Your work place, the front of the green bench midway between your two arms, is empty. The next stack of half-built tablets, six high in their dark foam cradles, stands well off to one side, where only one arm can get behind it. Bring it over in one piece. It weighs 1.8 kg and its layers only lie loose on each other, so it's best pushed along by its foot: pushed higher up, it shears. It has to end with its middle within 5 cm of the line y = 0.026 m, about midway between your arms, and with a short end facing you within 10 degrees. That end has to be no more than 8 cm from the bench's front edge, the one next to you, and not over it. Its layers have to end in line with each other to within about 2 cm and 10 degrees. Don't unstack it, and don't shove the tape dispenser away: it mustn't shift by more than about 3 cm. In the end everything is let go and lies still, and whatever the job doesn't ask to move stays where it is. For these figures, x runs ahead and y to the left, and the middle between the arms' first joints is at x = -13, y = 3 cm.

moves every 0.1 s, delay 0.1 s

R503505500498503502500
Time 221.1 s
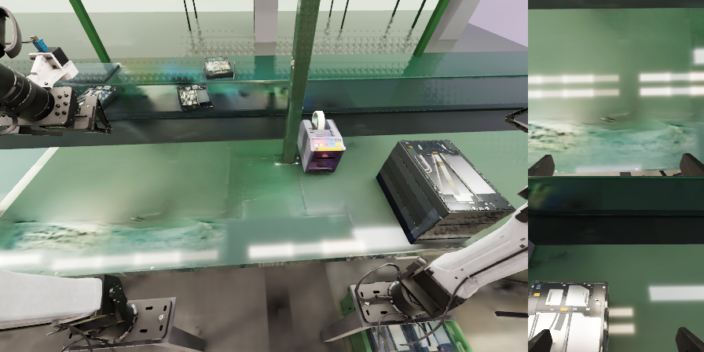C549 R646567350497556583600497506095 L412570338499588548600499504095

R505509500495505505500
R509518500491510509500
R511524500489513512500
R513528500487516515500
R513528499486517515500
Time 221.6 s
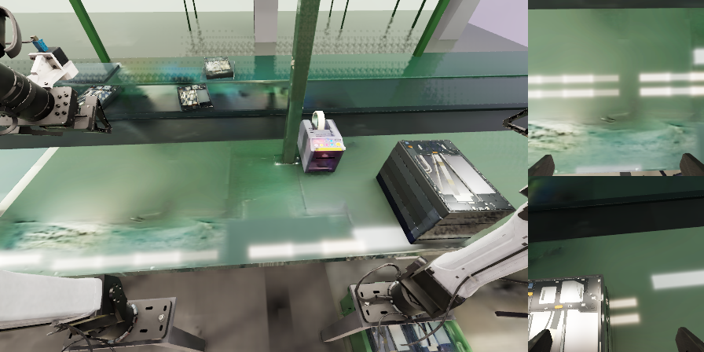C549 R649572350500562578600504497095 L412570338499588548600499504095

R514528498485518515500
R514526498485519515500
R513525497486519514500
R513526497486519514500
R512527496486519514500
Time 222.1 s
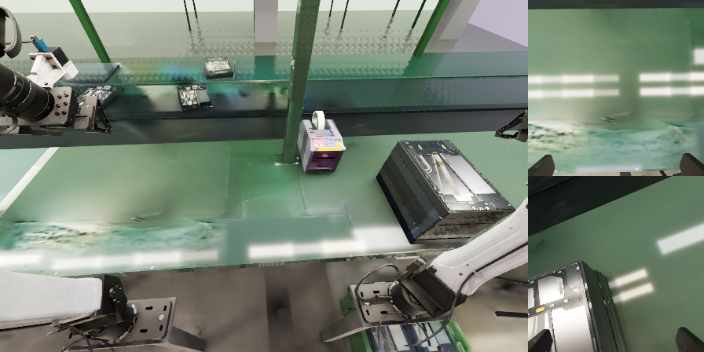C549 R654584350503576565595519474095 L412570338499588548600499504095

R512526497485520514500
R511527497485520514500
R510526497486520514500
R508528495486520514500
R507529495485520514500
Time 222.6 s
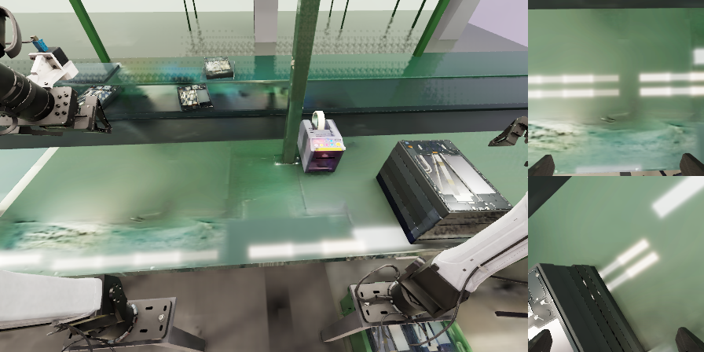C549 R659595350502587550582527450095 L412570338499588548600499504095

R505529496485520514500
R504529496485519514500
R502530495485519514500
R501530494485520514500
R499531495484520514500
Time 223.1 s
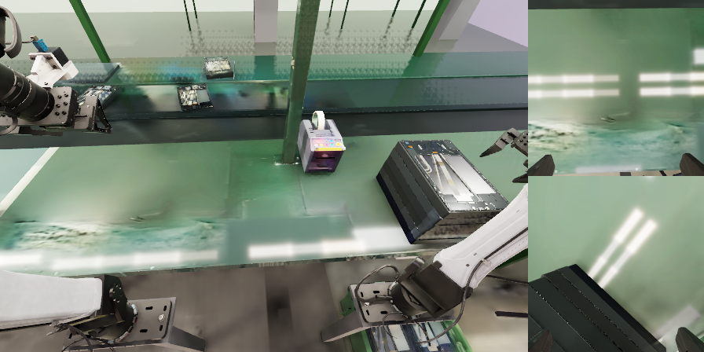C549 R662606349498594535566528430095 L412570338499588548600499504095

R497531495484519514500
R494532495484519514500
R492532494483519514500
R490532494483519514500
R489532494483518514500
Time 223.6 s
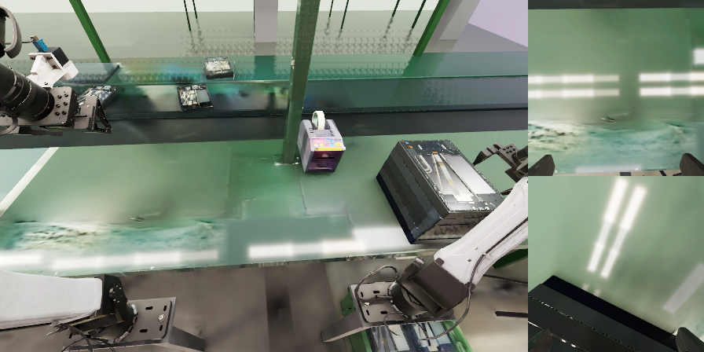C549 R662619349489597520544523413095 L412570338499588548600499504095

R486531493483517513500
R486527493484516512500
R487522493486514510500
R490512494490509507500
R491509494491507506500
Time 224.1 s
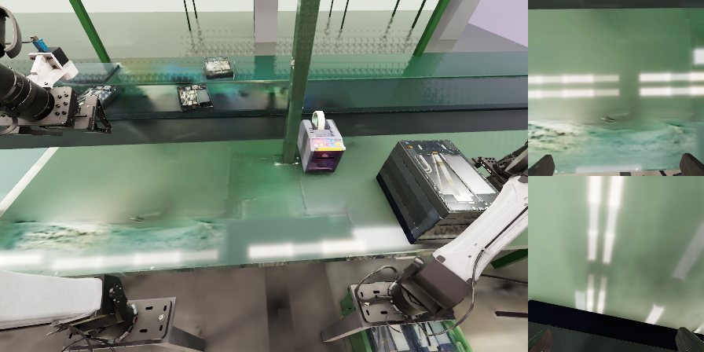C549 R659633348477597506521511403095 L412570338499588548600499504095

R492508495491506506500
R491510495491506506500
R490511494491505506500
R489510493491505506500
R490509494492504506500
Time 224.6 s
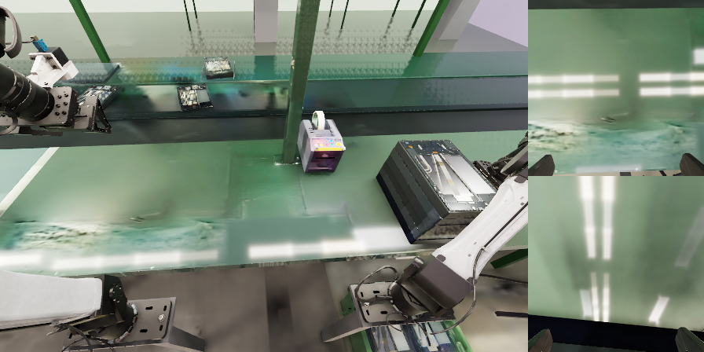C549 R658636348474596503514507401095 L412570338499588548600499504095

R490510494492504506500
R491507494493503505500
R492504494494502505500
R493501495495501504500
R493501495495500504500
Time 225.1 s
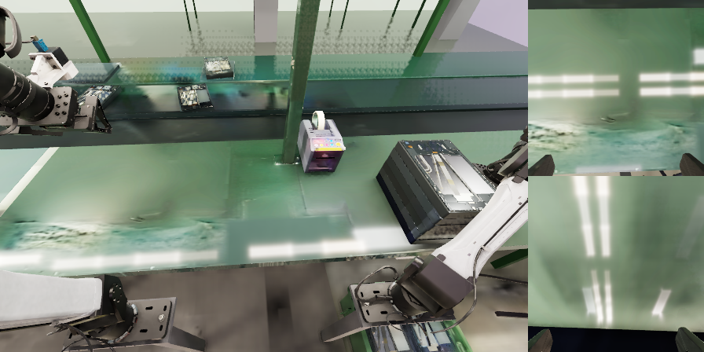C549 R657639348471596500509503400095 L412570338499588548600499504095

R493501495495500504500
R493501494495500504500
R493501495496500503500
R495500496497499502500
R497499498
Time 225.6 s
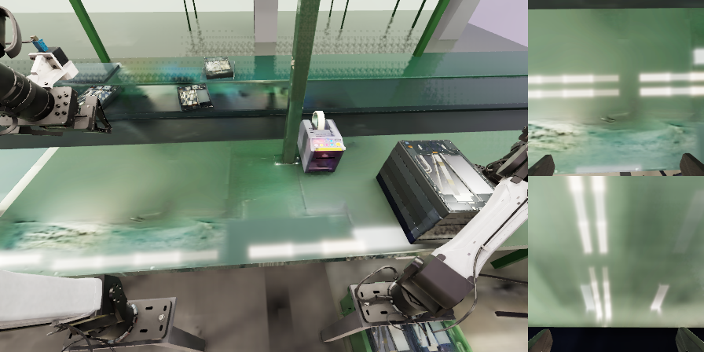C549 R656639347469595498508500400095 L412570338499588548600499504095

hold
hold
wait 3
R490504499500500504500
R481507499500500507500
R478508498500500508500
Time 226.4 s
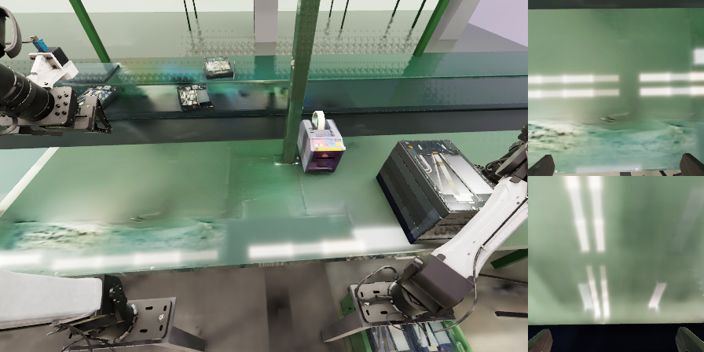C549 R655639347468595496509499400095 L412570338499588548600499504095

R476505499501500506500
R479500502502500503500
R482495504504501501500
R488488507505501498500
R493488507505501497500
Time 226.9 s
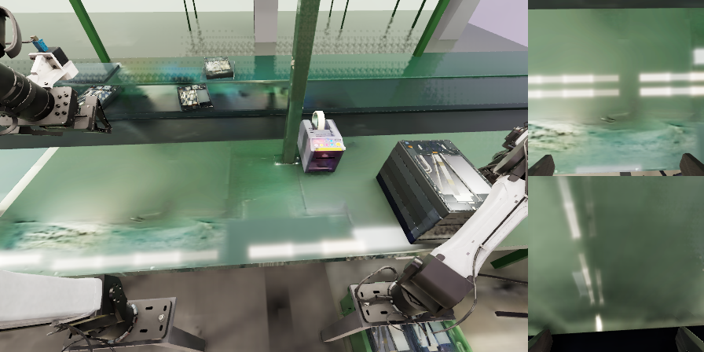C549 R646644344459591490511494401095 L412570338499588548600499504095

R494488506505501498500
R493489505504502499500
R491489504504502501500
R488490503503501502500
R487490503503501502500
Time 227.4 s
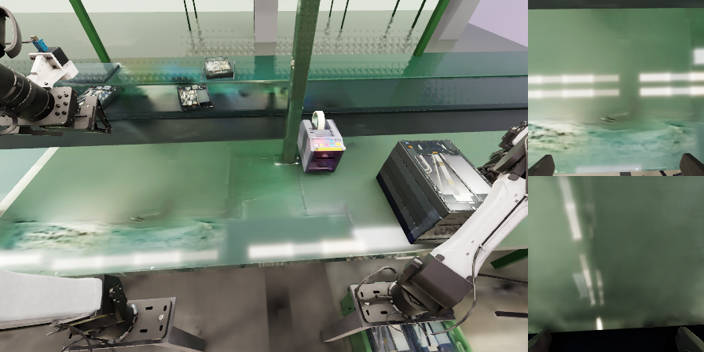C549 R645644344460591491510495401095 L412570338499588548600499504095

R487490503503501502500
R488489503503500503500
R488490503503500503500
R488489503503500503500
R488490503503500503500
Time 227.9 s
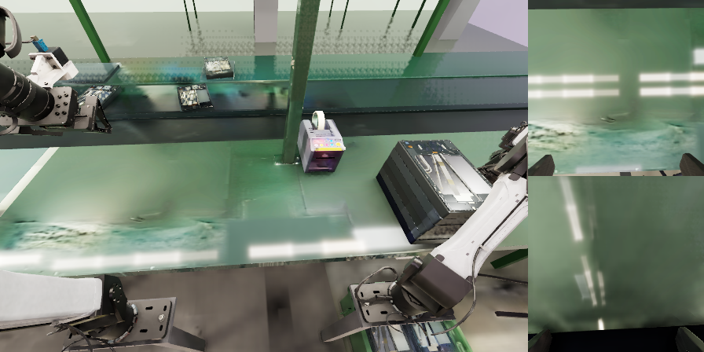C549 R645644344461592492509495401095 L412570338499588548600499504095

R488490503502500503500
R489490503502499504500
R489490502502499504500
R489490502502499504500
R481489500500499510500
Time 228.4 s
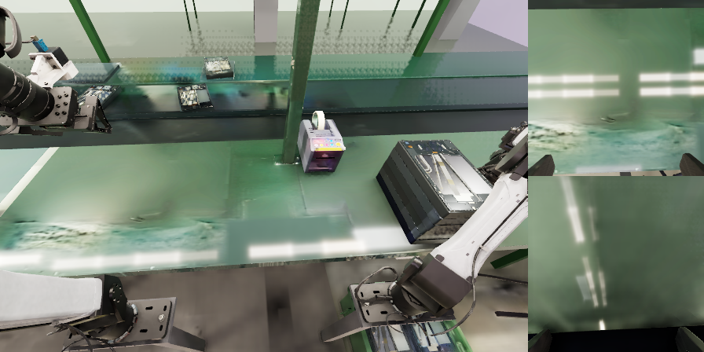C549 R645644344462592493508496400095 L412570338499588548600499504095

R473489498497500515500
R465489495495500521500
R457490492493500526500
R455495491493499524500
R453498489493499522500
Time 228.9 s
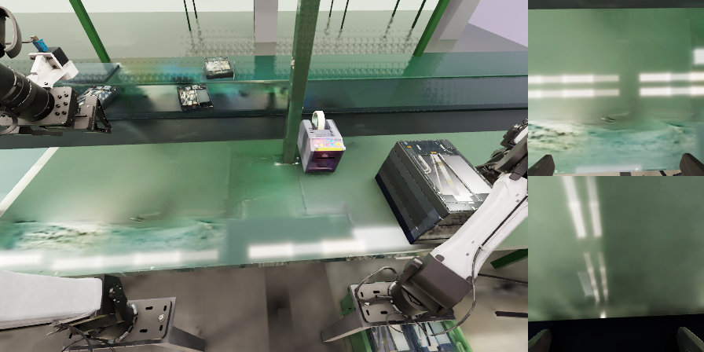C549 R643642345459591494508497400095 L412570338499588548600499504095

R451500488493499521500
R449499487492499520500
R446500487491499520500
R443502486490500520500
R442503485490500520500
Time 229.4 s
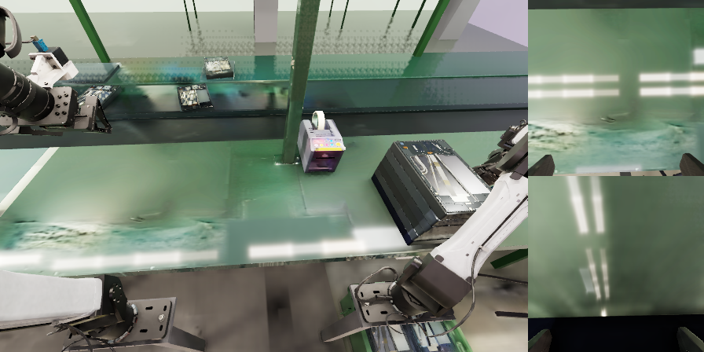C549 R640642345457590496508499400095 L412570338499588548600499504095

R441504485490500519500
R442506485490500518500
R443505485490501518500
R444505485489501517500
R445506484489501517500
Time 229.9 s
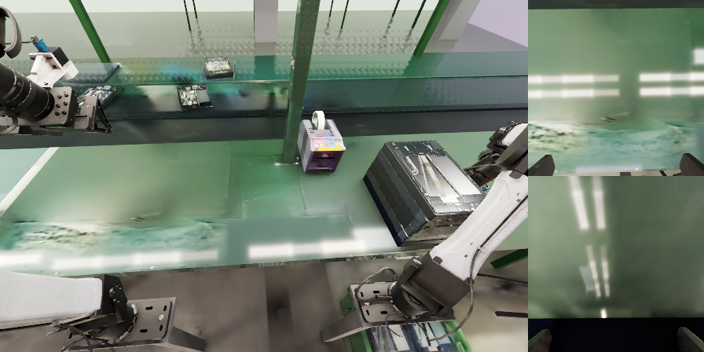C549 R632642344457590497509501400095 L412570338499588548600499504095

R445507484489501517500
R444508483488501516500
R443509483488501516500
R445507483488501516500
R446507482488501516500
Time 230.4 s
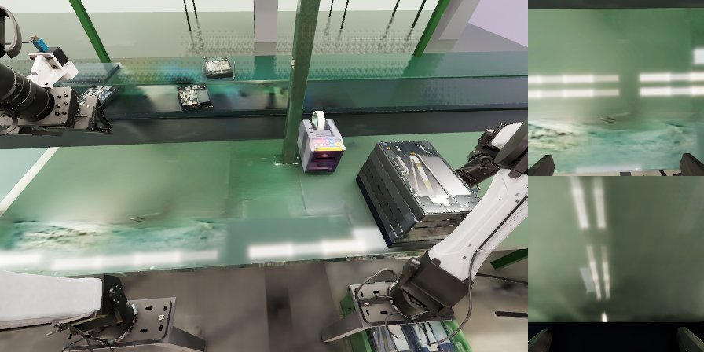C549 R626643344458591497509501400094 L412570338499588548600499504095

R441508481488501517500
R439509481488501516500
R439510481488501516500
R444510481488501516500
R448507481488502516500
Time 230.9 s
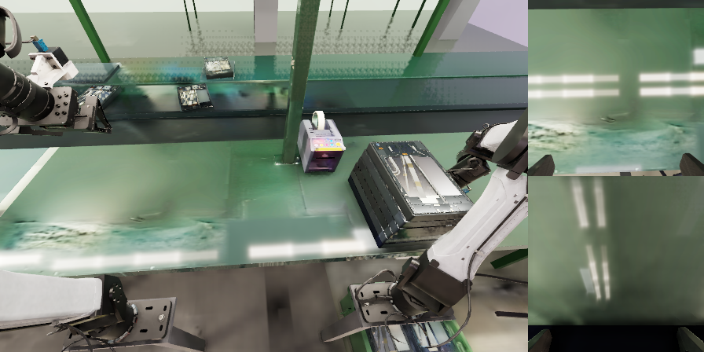C549 R619643343459591498509501400094 L412570338499588548600499504095

R450505481488502516500
R442507479486502517500
R440507479487502517500
R442505480487502517500
R447505480488502517500
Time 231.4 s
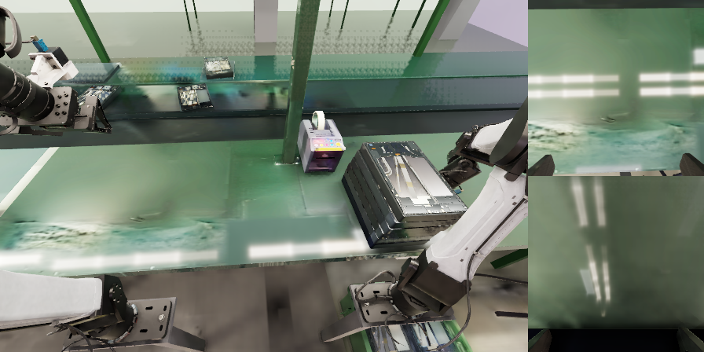C549 R612644343459591498509501400094 L412570338499588548600499504095

R449505480488502516500
R449505480489502516500
R449505480489502515500
R450504480489502515500
R449504481489501515500
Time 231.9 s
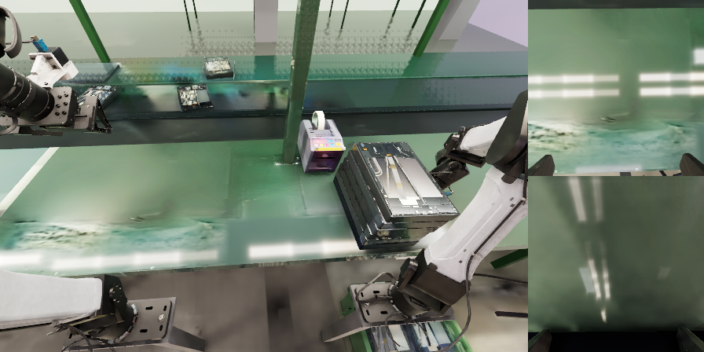C549 R606644342459591497508501400094 L412570338499588548600499504095

R446506479488502515500
R446506481489502515500
R445508479488501516500
R443509479488502515500
R445509481489502515500
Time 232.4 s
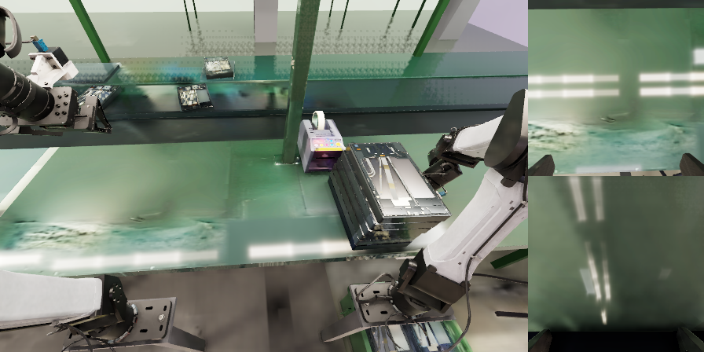C549 R600644341460591497508501400094 L412570338499588548600499504095

R449510481489502515500
R452511481490502514500
R445514480489502515500
R444514480489502515500
R439513480488502516500
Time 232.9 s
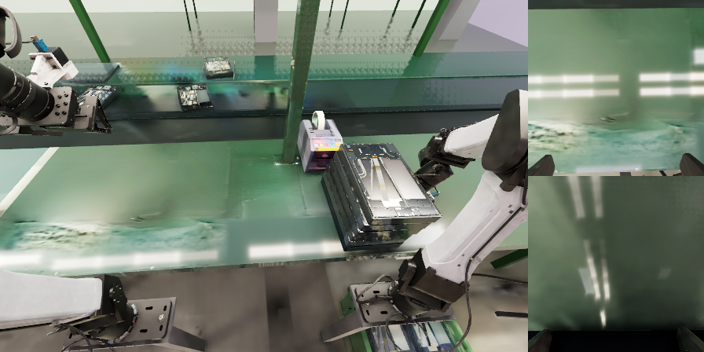C549 R595644341460592497508501400094 L412570338499588548600499504095

R439512481489502515500
R440510480488502516500
R446510481489502515500
R452508483490502515500
R453511482490503516500
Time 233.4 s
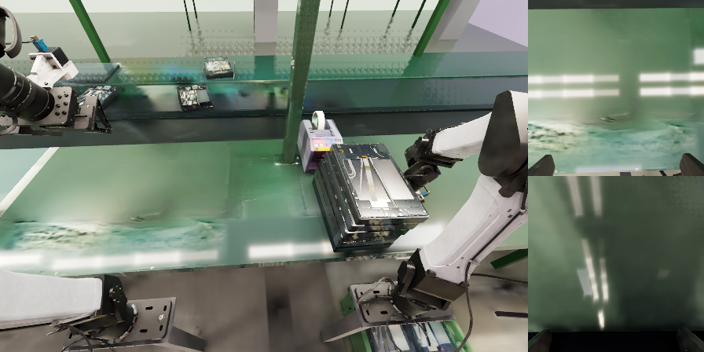C549 R587644340461592497509500400094 L412570338499588548600499504095

R454512483490503515500
R456510485491503515500
R453513484490502516500
R452514485491502515500
R451514485490502516500
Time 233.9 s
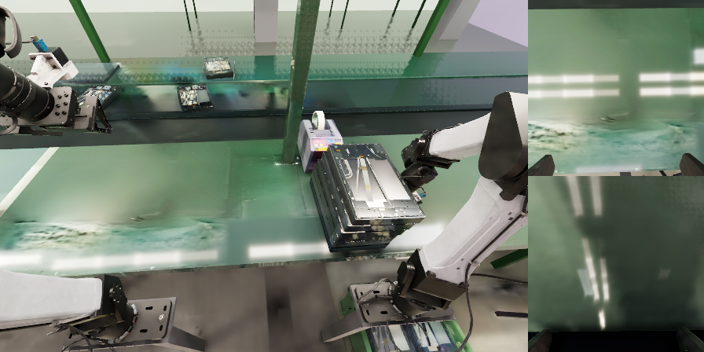C549 R585644339461592497509500400094 L412570338499588548600499504095

R454515486491502515500
R458512486491502516500
R461513486491502515500
R500500500500500500500
R500500500500500500500
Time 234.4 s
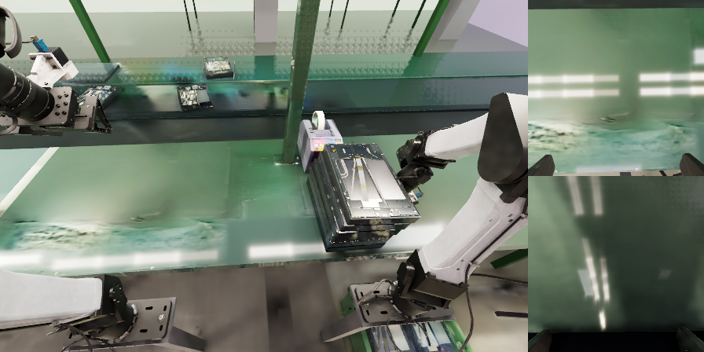C549 R582644339462592497508500400094 L412570338499588548600499504095

R500500500
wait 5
R487495494497499503500
R473491489494498505500
R469493489494499505500
R467496488494500506500
R469500489495502507500
R471502492496503507500
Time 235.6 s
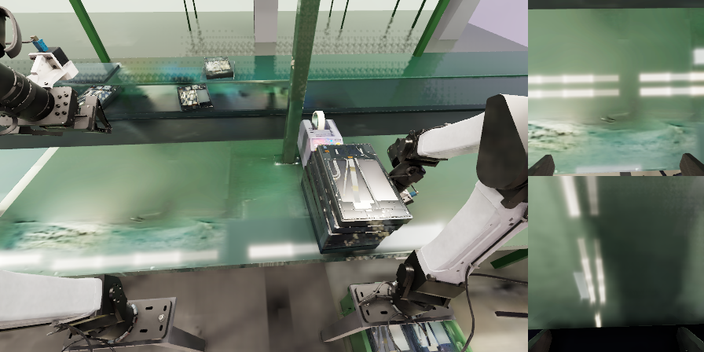C549 R577643338464593494510498401094 L412570338499588548600499504095

R470503495497503507500
R469504496498503508500
R468505498498503508500
R469502499499503508500
R468504500499503508500
